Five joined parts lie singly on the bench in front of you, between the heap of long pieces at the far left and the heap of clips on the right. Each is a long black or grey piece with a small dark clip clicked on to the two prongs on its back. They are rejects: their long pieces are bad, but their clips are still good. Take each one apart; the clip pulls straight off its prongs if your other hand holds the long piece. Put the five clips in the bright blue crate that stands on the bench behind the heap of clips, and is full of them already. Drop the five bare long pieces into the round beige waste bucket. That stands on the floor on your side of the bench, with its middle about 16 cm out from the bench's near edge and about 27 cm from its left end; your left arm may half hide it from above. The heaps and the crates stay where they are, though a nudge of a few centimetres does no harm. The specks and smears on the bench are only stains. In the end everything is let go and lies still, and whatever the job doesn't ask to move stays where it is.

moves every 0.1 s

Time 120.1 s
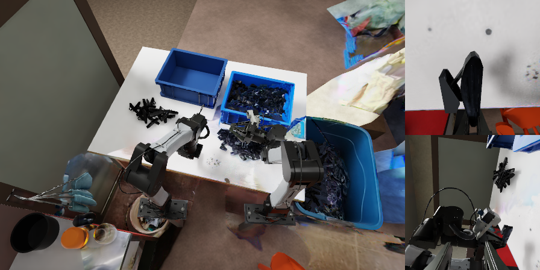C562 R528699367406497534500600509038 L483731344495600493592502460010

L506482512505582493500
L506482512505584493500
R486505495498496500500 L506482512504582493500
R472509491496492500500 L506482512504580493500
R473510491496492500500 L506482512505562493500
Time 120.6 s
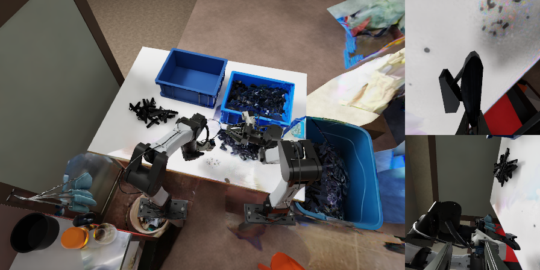C562 R524700365405497530500600508038 L483730344495600494528495404010

R473511492496493500500 L506482512505561493500
R471512491496493499500 L507482511505564493500
R475509493497494499500 L507482511505554493500
R477507493498495500500 L505470519505542493500
R479506495499496500500 L504460525505531494500
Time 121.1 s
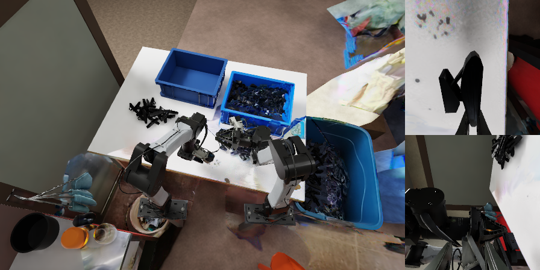C562 R511706359401500516500600501038 L482728345494600493458492409010

R478507495498495500500 L505455530506524493500
R483504497498497500500 L505464526506518494500
R484501500499498500500 L503472521504516495500
R485499502 L503475518503514496500
R486499503500499500500 L503476517504512495500
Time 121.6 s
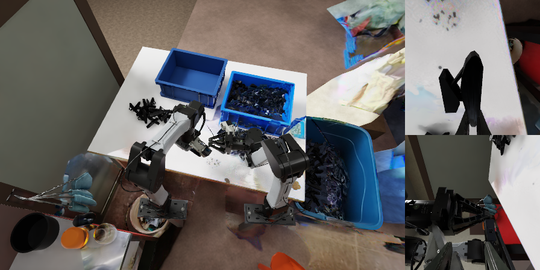C562 R504709354400501509501600498038 L482719352495600496441494420010

R488499505 L504478516504510495500
R490497506501500500500 L503480513504508495500
R490496507 L504481513503507495500
R490495507502500501500 L503481512503507496500
R490496507 L504480513504507495500
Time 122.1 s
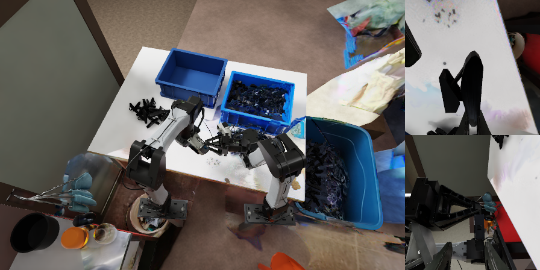C562 R501711352400502507502600495038 L481715355495600496434494425010

R491496508 L504481512504506495500
R494493508 L504483510504504495500
R496492509 L504486508503503496500
R497492510 L504487507503502496500
R498492509 L504487507503501496500
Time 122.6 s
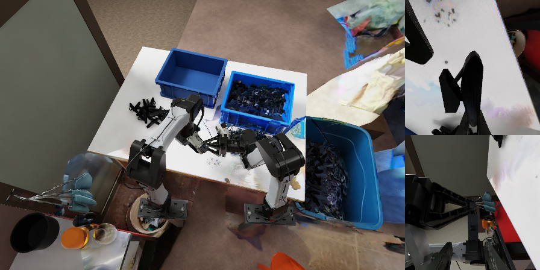C562 R499711352400502507502600495038 L481714356496600496431494428010

R498492509 L504487508504501495500
R498492509 L504489506503501496500
R498494507 L503493502502501497500
R499496504 L504494500501501497500
R500498502 L503496499
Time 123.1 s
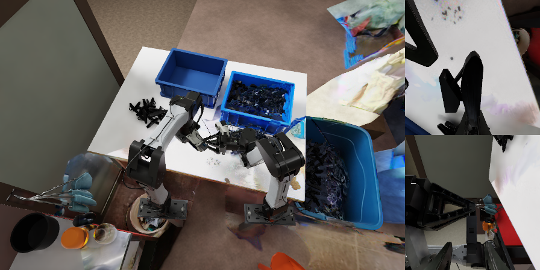C562 R499709354400501508501600498038 L482712358498600498430497428010

L502497499
L501497500
L500498500
L500498500
hold
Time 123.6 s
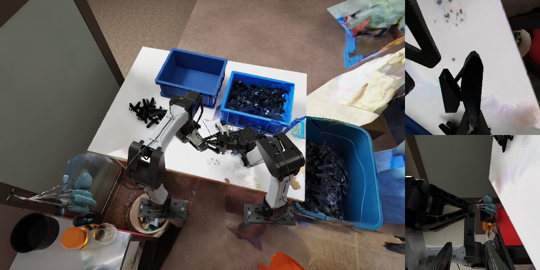C562 R499709354400501508501600497038 L482711357499600499430498428010

hold
hold
hold
R493500501 L499500500500499500490
R486500502
R482501502
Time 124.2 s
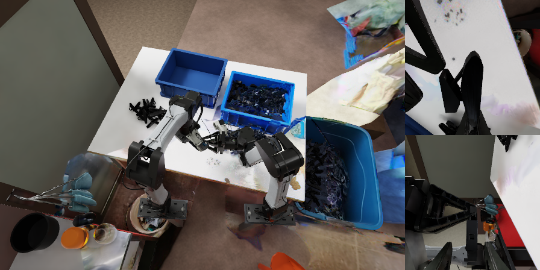C562 R496708354400500507500600499038 L482711358499600499430499428010

R483503502
R489504503
R493504503
R497504503498501499462
R498504501498500499462
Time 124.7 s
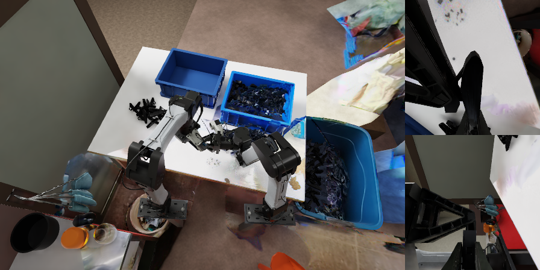C562 R492709355400501507501600497014 L482711358499600499430499428010

R499503501499500499485
R499502500500500500488
R499501500500500500488
R499502500500500500488
R501501502 L500501499
R503501503 L499501498
R509501507 L496501495
R515501511 L492501493
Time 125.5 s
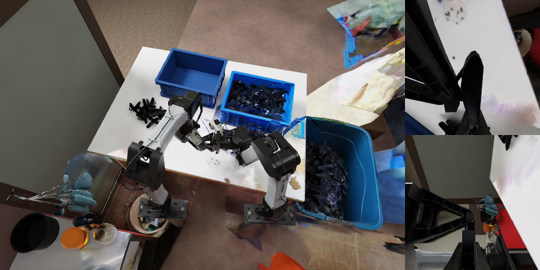C562 R492709355400501506501600498013 L481711358499600499431499428010

R521502515 L487502488
R527503518 L482503485
R527496515500500494490 L477504483499494500491
R527488511501500489490 L472506482499486500491
R529470513511500488490 L467507481499480501491
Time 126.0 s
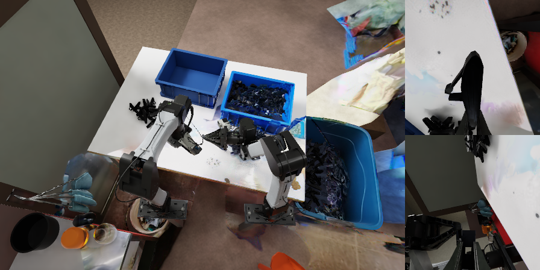C562 R502714364402514511512597479013 L473710352500600500438500421010

R530452520523499490490 L464508481498477501491
R521460516524498494490 L475507487498483501491
R521468517523497493490 L474508486498483501491
R523474518516498490490 L470509484498481500491
R520473516517498493490 L475508487498484500491
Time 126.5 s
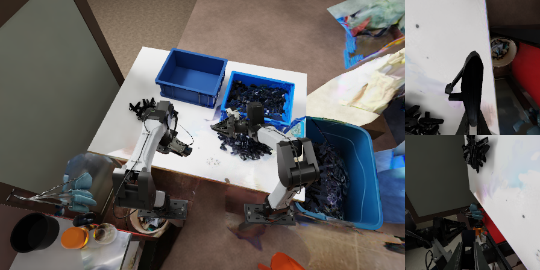C562 R511706372405528513526596486013 L460711346500600500461500408010

R522468521521499492490 L475507487499483500491
R525472522516500489490 L472509484498481500491
R521477520515500492490 L477509486498485500491
R523479526517501491490 L477508485498484500491
R526488525511501488490 L473509482498482500491
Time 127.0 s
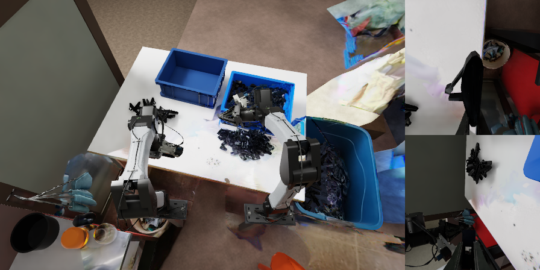C562 R519697380409538517537593496013 L450712341500600500483500401010

R522493521508501490490 L478509484498485500491
R525491526511501489490 L477508483498485500491
R527492527509502488490 L474509480497482500491
R523494523508502491490 L479509483497486500491
R526495525508502489490 L479509481498485500491
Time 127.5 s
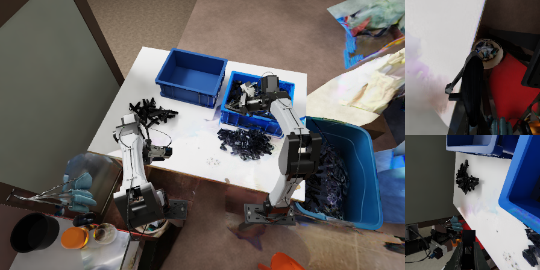C562 R527694389416549522551586500013 L439713334500600501507501400010

R529497526505502488490 L475509477498482500491
R524498523506502490490 L481508481498486500491
R528500525507502489490 L481508480498486500491
R529502526505502488490 L477510476497484499491
R524501523505502491490 L482509480497488499491
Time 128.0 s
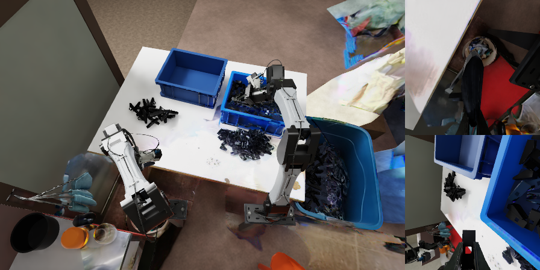C562 R536693399425560527563578501013 L430715326500600501534501406010

R527509523505502489490 L482509478497488499491
R528513523504503488490 L479509475498485499491
R523511519504502490490 L484508479498489499491
R524520518503503489490 L484508478498488499491
R524525518502503488490 L480509475498486499491
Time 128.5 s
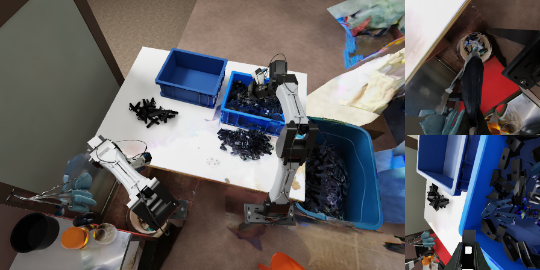C562 R544698407435569532573568502013 L422715317500600500554500416010

R520521515502502490490 L485509479498489499491
R521526515502503489490 L485509478498489499491
R521528515504504488490 L482510475498486498491
R517524511503503490490 L485510479498488498491
R516532505499503491490 L487510481498490497491
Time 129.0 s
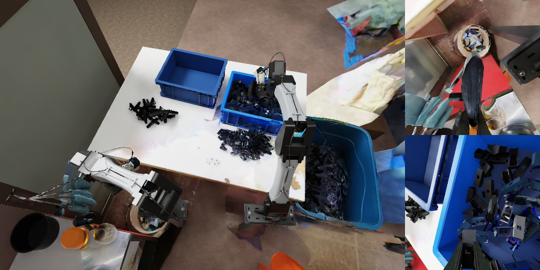C562 R549705414447575540582557504013 L414716308499600501571501430010

R514536503497503491490 L488510482498491497491
R513538503497502492490 L487509482498491497491
R512536500496502493490 L489508486498492498491
R508527498496501495490 L493506491499496499491
R507523497497501496490 L492505492499496499491
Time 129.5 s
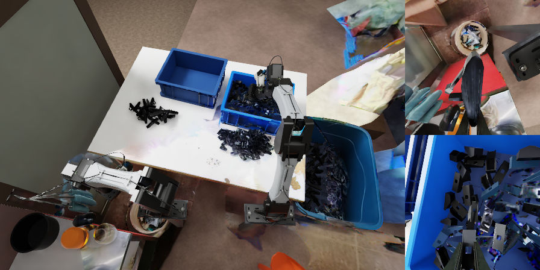C562 R553712417456579542588548501013 L411718303500600500580500440010

R506521498498501496490 L493505492499495499491
R506522497497501495490 L492505492499494498491
R506522496497501495490 L492504493499494499491
R504522497497501495490 L491504493499494499491
R503524496497500496490 L490502493499493500491
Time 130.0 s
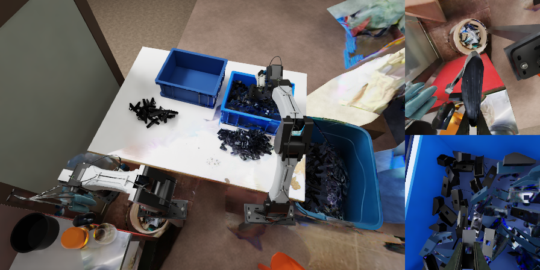C562 R556715419462581545590543499013 L409719300502600500585499447010

R502522495497500497490 L490502494499494500491
R501521494496500498490 L491501497499496500491
R500518493496499499490 L493501498
R499516493496499500490 L494500499
R498515493496499500490 L494500499
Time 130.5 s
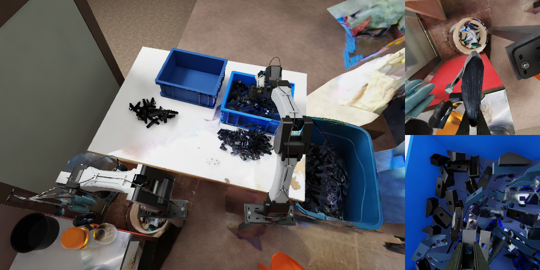C562 R557717419465582545592540499013 L408719299502600500586498450010

R498515493496499500490 L494500499
R498513495497499500490 L495501499
R499508497 L496501499
R499504499 L497500499
R499500500 L498500498
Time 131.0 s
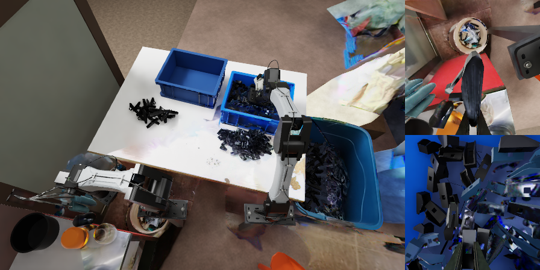C562 R556720417465584542592540498013 L407719299502600500587498450010

L499500498
hold
hold
hold
hold
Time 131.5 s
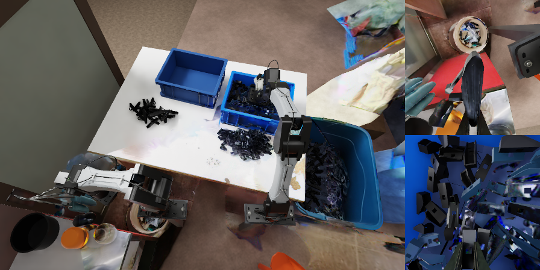C562 R556720418465584542592540498013 L407719298502600499587498451010

hold
R500499500500500500526 L500500500500500500540
R500499500500500500526 L500500500500500500540
R500499500500500500520 L500500500500500500530
L500500500500500500505
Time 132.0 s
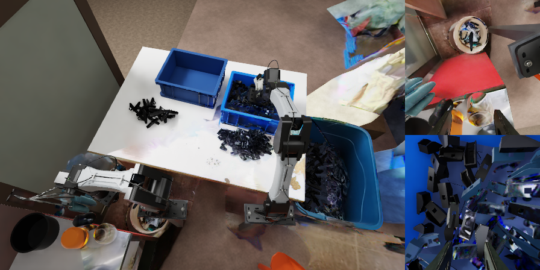C562 R556720418465584542592540498038 L407719298502600499587498451051

hold
hold
hold
hold
R502487498500500500519 L500500500500500500540
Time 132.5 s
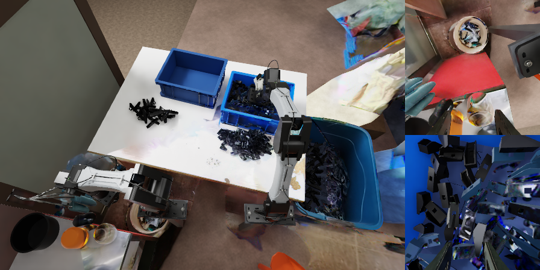C562 R556720417464584541592540498042 L407719298502600499587498451062

R504474495500500500519 L500500500500500500540
R506460497502500500509 L500500500500500500520
R507448504507500500500
R507446505508500500500
R506450503508500500500
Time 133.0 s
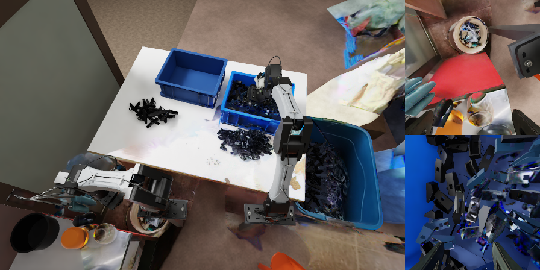C562 R556714414464586536592539496056 L407719298502600499587498451091

R506452504508500501500
R507456503508500501500
R507458504508501501500
R507462502507501501500
R507463502507501501500
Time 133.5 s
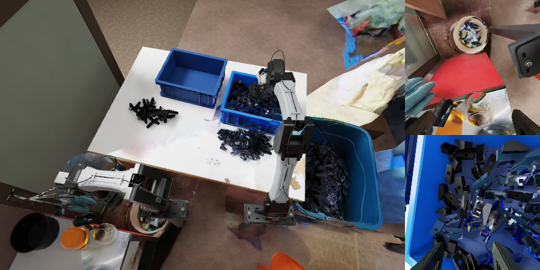C562 R557708413464586536592539497056 L407719298502600499587498451091

R507464503508501501500
R507464503508501501500
R506465502507500501500
R505466502507500501500
R505471503507500501500
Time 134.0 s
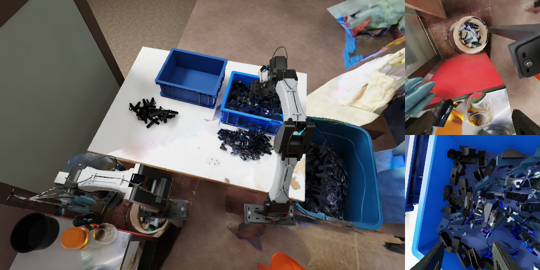C562 R557704413464586537592540497056 L407719298502600499587498451091

R505476502506501501500
R505477502506501501500
R505477502506501501500
R505477502506501501500
R505477502506501500500
R502479501505500500500
R500484500504500500500
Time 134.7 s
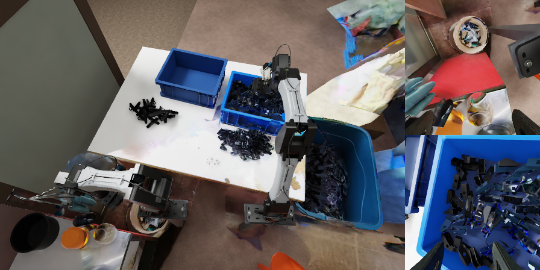C562 R558699414464584541592540498056 L407719298502600499587498451091

R499491500
R500499500
R500504500
R500505500
R500505500
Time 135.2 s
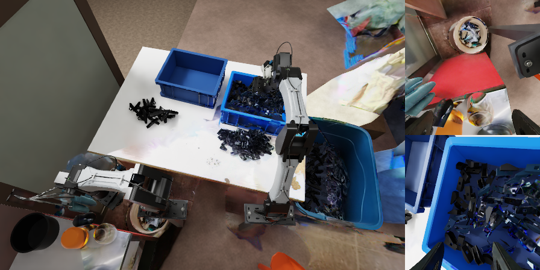C562 R558697414464583543592540499056 L407719298502600499587498451091

R500505500
R500505500
R500504500
R500504500
R500504500
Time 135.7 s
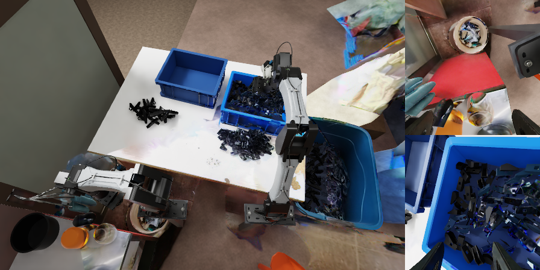C562 R558697414464583543592540499056 L407719298502600499587498451091

R500504500
R500504500
R500504500
R500504500
R500504500
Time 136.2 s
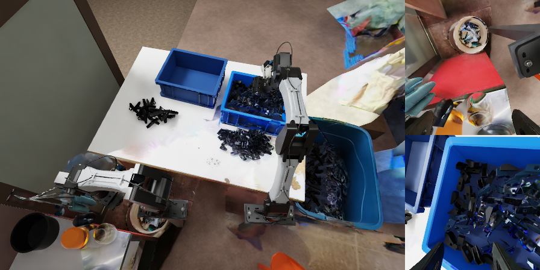C562 R558697414464583543592540499056 L407719298502600499587498451091

R500504500
R500504500
R500504500
R500504500
R500504500
R500504500
done
